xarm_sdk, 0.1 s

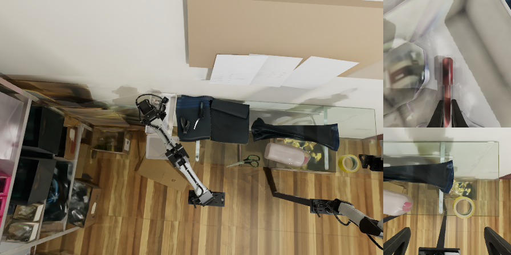R 268 -392 317, 47 2 -88, 2 -100 -1, 94. L 494 660 22, 44 -15 -88, -49 -86 -10, 10. Camera 124 442 1499, 19 2 -98, 7 -100 0
right.set_servo_cartesian([268.3, -392.3, 316.7, -179.2, -27.9, 0.7])
right.set_gripper_position(850)
left.set_servo_cartesian([494.2, 659.9, 22.2, -173.7, -27.4, -32.6])
left.set_gripper_position(95)

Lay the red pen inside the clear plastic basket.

right.set_servo_cartesian([268.2, -392.2, 316.8, -179.2, -28.0, 0.7])
left.set_servo_cartesian([483.2, 657.1, 104.2, -169.2, -28.8, -35.2])
left.set_gripper_position(0)
